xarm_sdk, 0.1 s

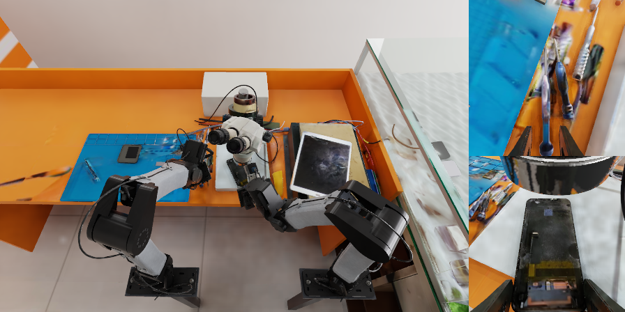R 303 -3 46, 76 32 -57, 38 -92 -1, 71. L 344 183 36, 46 1 -89, 33 -93 15, 28. Camera -121 39 841, 57 1 -82, 1 -100 -1
right.set_servo_cartesian([303.2, -3.2, 45.9, -179.1, -55.2, 21.9])
right.set_gripper_position(654)
left.set_servo_cartesian([344.0, 182.9, 35.7, 170.2, -25.5, 23.6])
left.set_gripper_position(257)

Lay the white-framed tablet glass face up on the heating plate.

right.set_servo_cartesian([300.3, -11.2, 35.8, -180.0, -53.7, 22.1])
right.set_gripper_position(550)
left.set_servo_cartesian([352.8, 187.7, 47.4, 171.4, -28.9, 22.1])
left.set_gripper_position(244)
